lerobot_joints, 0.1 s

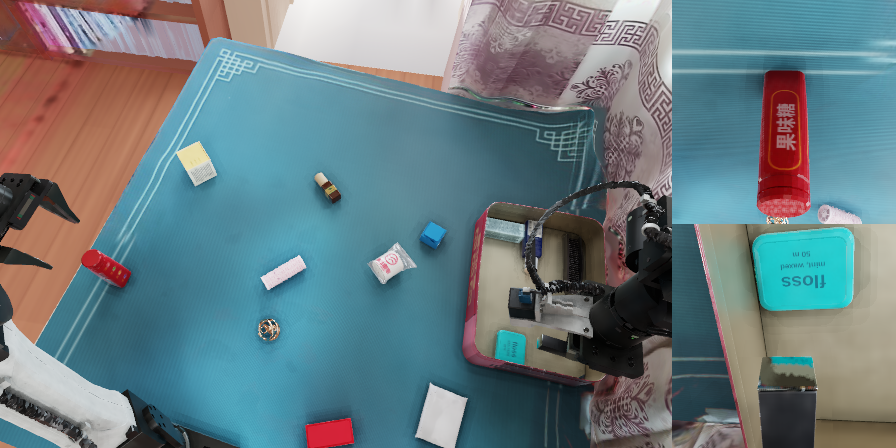R joints -4 101 76 -74 1 -93, 282 -250 99, -14 -1 -99, 99 -1 -14, 15. L joints 55 113 97 -92 13 -34, 203 456 132, 1 -37 -93, 100 2 1, 67. Camera 94 18 699, 40 13 -91, 30 -95 0
{"right_j1.pos": -3.7, "right_j2.pos": 100.8, "right_j3.pos": 76.3, "right_j4.pos": -73.7, "right_j5.pos": 0.9, "right_j6.pos": -93.1, "right_grip.pos": 16, "left_j1.pos": 55.1, "left_j2.pos": 112.8, "left_j3.pos": 96.6, "left_j4.pos": -91.7, "left_j5.pos": 13.1, "left_j6.pos": -33.9, "left_grip.pos": 72}

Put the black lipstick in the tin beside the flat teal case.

{"right_j1.pos": -5.2, "right_j2.pos": 101.6, "right_j3.pos": 77.8, "right_j4.pos": -75.4, "right_j5.pos": 1.5, "right_j6.pos": -98.7, "right_grip.pos": 9, "left_j1.pos": 55.1, "left_j2.pos": 112.8, "left_j3.pos": 96.6, "left_j4.pos": -91.7, "left_j5.pos": 13.1, "left_j6.pos": -33.9, "left_grip.pos": 72}
